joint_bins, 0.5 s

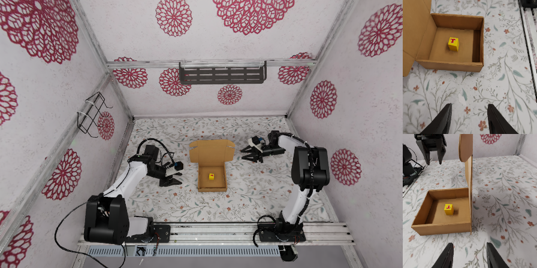R joints -4 112 74 -61 -72 -94, 342 -167 138, 3 95 -32, 100 -5 -6, 39. L joints -5 78 49 -53 46 77, 218 163 125, 3 -72 -69, -100 -6 1, 45. Camera -126 41 891, 63 1 -78, -1 -100 -2

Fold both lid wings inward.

128 128 128 128 128 127 111 145 179 158 136 162 143 110
